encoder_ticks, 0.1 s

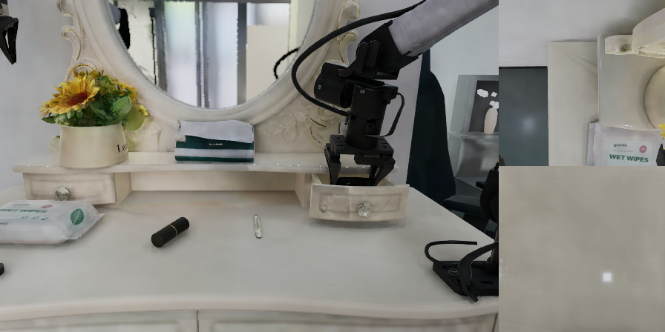R joints 41 82 52 -48 9 42, 223 -240 67, 25 1 -97, -2 -100 -2, 68. L joints 12 78 99 -86 6 11, 273 445 297, 44 0 -90, 1 -100 0, 92. Camera -414 -22 269, 97 -3 -25, -3 -100 1
2512,2986,2634,1500,2156,2523,68,2190,2936,3173,1072,2112,2176,92

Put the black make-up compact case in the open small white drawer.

2522,2982,2607,1512,2173,2530,52,2190,2936,3173,1072,2112,2176,92
